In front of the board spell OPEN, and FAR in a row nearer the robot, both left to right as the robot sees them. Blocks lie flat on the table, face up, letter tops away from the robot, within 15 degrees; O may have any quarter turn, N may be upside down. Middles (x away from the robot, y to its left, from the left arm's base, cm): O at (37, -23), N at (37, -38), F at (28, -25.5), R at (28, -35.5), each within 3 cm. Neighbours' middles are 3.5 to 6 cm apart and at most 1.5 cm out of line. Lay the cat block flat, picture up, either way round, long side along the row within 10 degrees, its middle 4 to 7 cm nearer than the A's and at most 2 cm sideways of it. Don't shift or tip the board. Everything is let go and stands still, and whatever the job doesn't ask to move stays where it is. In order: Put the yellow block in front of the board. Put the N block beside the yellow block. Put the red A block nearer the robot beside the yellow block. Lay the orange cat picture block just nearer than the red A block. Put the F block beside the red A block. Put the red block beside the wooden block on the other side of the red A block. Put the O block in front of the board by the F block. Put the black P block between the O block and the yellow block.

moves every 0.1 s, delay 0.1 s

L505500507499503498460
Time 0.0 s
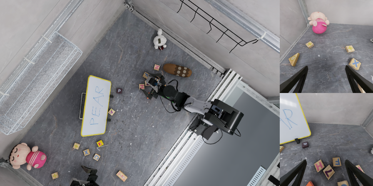C586 R509783285421540547552502585094 L414791162423550540548503588094

L510500514498506497460
L517499524497510495476
L520494533497514495500
L520491537497515495500
L520492537496516494500
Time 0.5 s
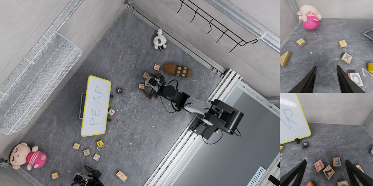C586 R509783285421540547552502585093 L420793169431556545556503583051

L522495535494516494500
L523497533494516494500
L524497532494516494500
L523497532493516494500
L523497532493516495500
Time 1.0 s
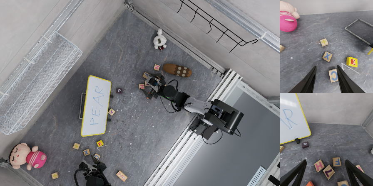C586 R509783285421540547552502585093 L429792182446565554572502570051

L522500531493515495500
L517503520494511496500
L515504517494510496500
L513502517494509497500
L512500520495509497500
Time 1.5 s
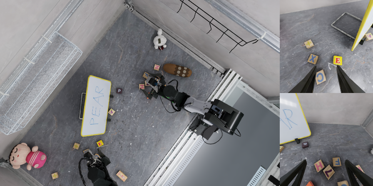C586 R509783285421540547552502585093 L437792192459572556582502557051

L509499517497508498500
L507501512497506498500
L506502511497506499500
L507502512498506499500
L506500513499506499500
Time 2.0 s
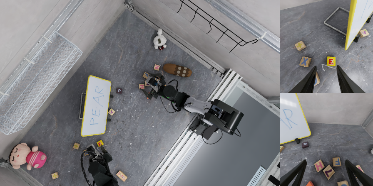C586 R509783285421540547552502585093 L441794196465575556586502551051

L503501510499504500500
L501503508500503500500
L500504507
L499501506
L499498507502502502500
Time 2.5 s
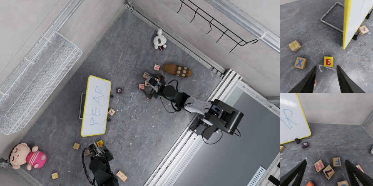C586 R509783284421540547552502585093 L442796197467577555587502549051

L498496507502502502500
L499497507502502502500
L499497506502502502500
L499497506
L499498505
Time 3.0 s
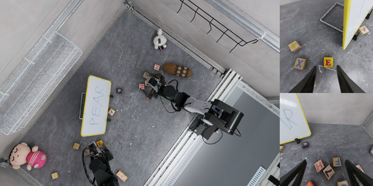C586 R509783284421540547552502585093 L442796197467576556587502549051

L500499504
L500499502
L500499502
hold
hold
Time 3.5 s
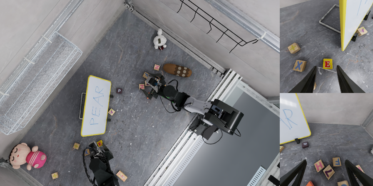C586 R509783285421540547552502585093 L442796199467575557588503547051

hold
L500505502500502499500
L501510505500504499500
L501517504500503500500
L500519503
L499516501
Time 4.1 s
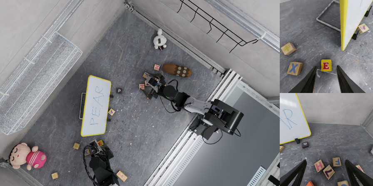C586 R509783285421540547552502585093 L442800200469576557589502545051

L501515499
L501509498
L501505498
L501503497
L502504496
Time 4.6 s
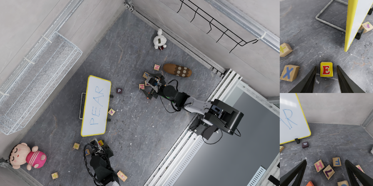C586 R509783284421540547552502585093 L441803201468575559589503545051

L503505495
L503506495
L503505495498500499460
L501503497499500499460
L500501498499500499469
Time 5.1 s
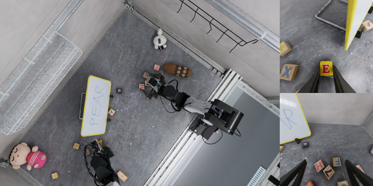C586 R509783284421540547552502585093 L442803200469575558589503545028

L501502498499500499474
L501502498499500499474
L501502498499500499474
L501496498
L501491499
L501483499
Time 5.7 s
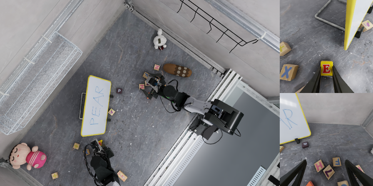C586 R509783284421540547552502585093 L442804200469575558590502544028

L500475499
L499476501
L496477505
L496483505
L496486505
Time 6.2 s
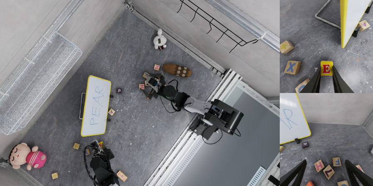C586 R509783284421540547552502585093 L443801198471578556590502544028

L495485506503500502490
L495484507504500503490
L495485507504500503490
L496489505503500502490
L497494503
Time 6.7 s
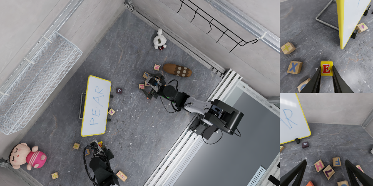C586 R509783284421540547552502585093 L443798199470577557590502544028

L499498502
hold
hold
L505496502500499500507
L510492503500497500500
L519490507500494500500
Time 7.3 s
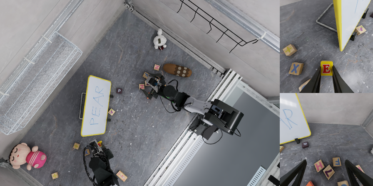C586 R509783284421540547552502585093 L443796200470576558590502544028

L525492509500491500500
L527497510499489499500
L525501508498486499500
L522502509498484499500
L520502510499483500500
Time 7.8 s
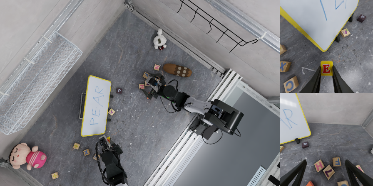C586 R509783284421540547552502585093 L456793207468575558589502546028

L518503512499483500500
L516509512497482500500
L515512512496482500500
L515512513496482500500
L514512513496483500500
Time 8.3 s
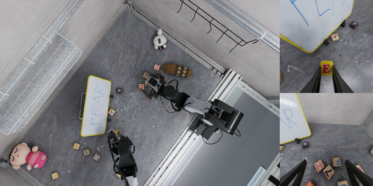C586 R509783284421540547552502585093 L468791217461574554581500558028

L512512514496483501500
L510513515496483501500
L510513515495483501500
L509515515495484502500
L508516515495484502500
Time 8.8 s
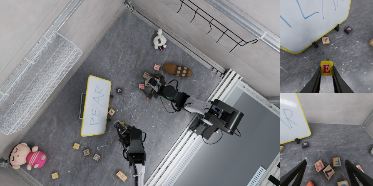C586 R509783284421540547552502585093 L475791227456574550574499567028

L506522512495485502500
L503525508494486502500
L500526503494488503500
L497527497494491503500
L495526492494493504500
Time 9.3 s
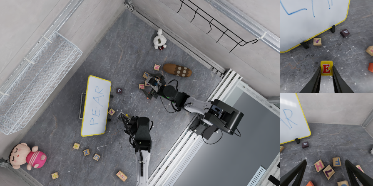C586 R509783284421540547552502585093 L480794237451575544565498576028

L494525490495495504500
L495524491495496504500
L495522492496496503500
L495524492496496503500
L495525492496497503500
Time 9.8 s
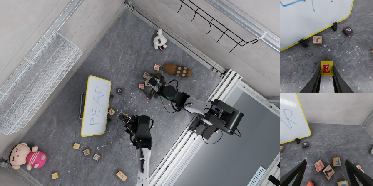C586 R509783284421540547552502585093 L480797236450576542564499577028

L495526491496497504500
L495524490496497504500
L495523489495497504500
L495521489495497503500
L495520489495497503500
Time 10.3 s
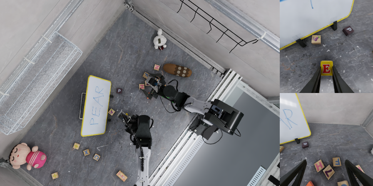C586 R509783284421540547552502585093 L480799237450575543564498577028

L495520489495497503500
L495520489495497504500
L496518489495497503500
L497511492497498502500
L499502497
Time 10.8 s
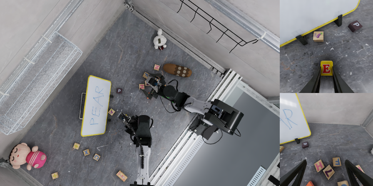C586 R509783284421540547552502585093 L479803235448576539562502578028

L500501498
hold
hold
hold
L501500499499500500517
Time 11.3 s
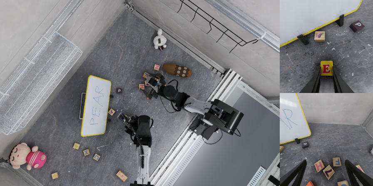C586 R509783284421540547552502585093 L478804234446575539561503579028

L501500499499500500517
L501500499499500500511
hold
hold
hold
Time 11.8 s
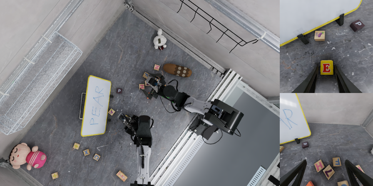C586 R509783284421540547552502585093 L479804234447575538561504579044

R502500504498499496460 L500492502502500500500
R505501507496498493460 L500483505504500500500
R508499512493496488477 L500472507507500499500
R509496517492494485500 L500461509510500499500
R511499516490492481500 L498453507511500499500
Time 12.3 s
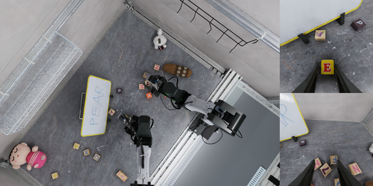C586 R511782289425548545553502585052 L479803234447575538561503579044

R513506511487490478500 L496450504511500499500
R517512507486489475500 L488459491508500500500
R519513505485489474500 L480471479504501500500
R520516505485489474500 L475482470
R521519504484489473500 L471484472502501499500
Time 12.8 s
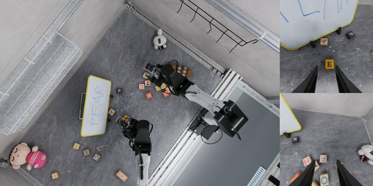C586 R513778298435567535548500588052 L476792230446573542561499579044

R523518504484489473500 L472484475503502499500
R523516504485489474500 L475483478504503499500
R524515504485489474500 L476484478504503500500
R525516503486490474500 L476485478504504500500
R525522503487491475500 L475485478505504500500
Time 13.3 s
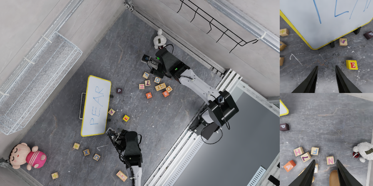C586 R518780307457589518538499593052 L464792214446575538559502581044

R526526502488492475500 L475486478505504500500
R523529499490494481500 L475485479505504500500
R519528497492495486500 L476486479505505500500
R515522495495497491500 L476486479504505501500
R510518496496498495500 L475487478504505501500
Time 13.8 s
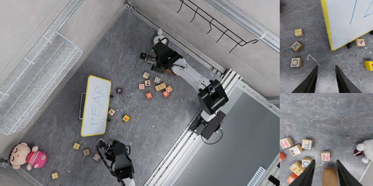C586 R522789309475596508532501595052 L453792200446576536558503581044

R507513496497499496500 L475487479504505501500
R507511496497499497500 L475487479504505501500
R507510496497499497500 L476487479505506501500
R506509496497499497500 L477487479505506502500
R506509496497499497500 L484487489505506502500
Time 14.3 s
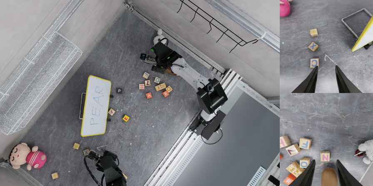C586 R523790310476597508531500595052 L443792188447578534557504582044

R506509496497500497500 L486487493505506502500
R506508496497500498500 L487487495505506503500
R505506496497500498500 L485487491505505503500
R504503497 L487487495505505503500
R502501498 L489486498505505503500
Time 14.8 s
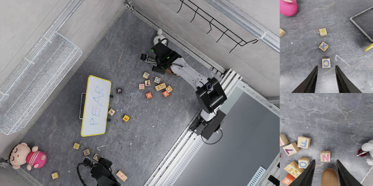C586 R524792309478597506531501595052 L438792180448579533558504581044

L491487500505505503500
L491487499505505503500
L492487499505504503500
L493488501505504503500
R498498501 L493488501505504503500
